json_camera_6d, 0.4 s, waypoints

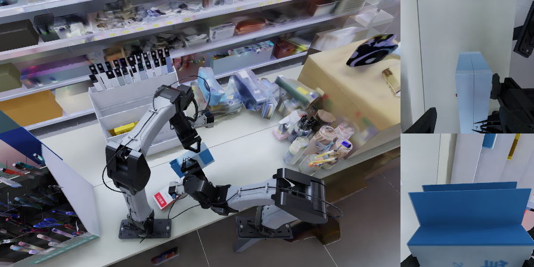R -41 128 834, -36 -53 76, -33 -69 -64, 86. L -24 43 801, 38 66 65, 36 54 -76, 72. Camera 886, -2 -56 -83
{"right": {"position": [-0.041, 0.128, 0.834], "rotation": [-0.871, 0.486, -0.076, -0.331, -0.692, -0.642], "gripper": 0.086}, "left": {"position": [-0.024, 0.043, 0.801], "rotation": [0.856, -0.516, 0.032, 0.355, 0.544, -0.760], "gripper": 0.072}}

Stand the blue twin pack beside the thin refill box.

{"right": {"position": [-0.039, 0.129, 0.839], "rotation": [-0.862, 0.507, -0.021, -0.378, -0.669, -0.640], "gripper": 0.045}, "left": {"position": [-0.024, 0.043, 0.801], "rotation": [0.857, -0.515, 0.030, 0.354, 0.545, -0.760], "gripper": 0.073}}
